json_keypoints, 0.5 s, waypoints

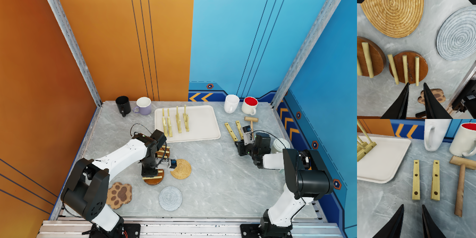R 419 -277 36, 78 24 -58, 28 -96 -3, 34. L 230 172 70, 0 0 -100, -100 -7 0, 28. Camera -129 51 874, 65 0 -76, 0 -100 0
{"right": {"points": [326.0, -306.1, 106.1, 411.8, -251.1, 37.4, 426.6, -302.5, 35.6]}, "left": {"points": [230.6, 172.1, 190.1, 206.1, 169.9, 70.2, 254.3, 173.3, 70.0]}}

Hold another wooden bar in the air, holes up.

{"right": {"points": [329.7, -308.6, 107.1, 419.5, -254.0, 43.3, 434.7, -305.4, 43.1]}, "left": {"points": [230.6, 172.2, 190.4, 206.1, 169.9, 70.5, 254.3, 173.3, 70.3]}}
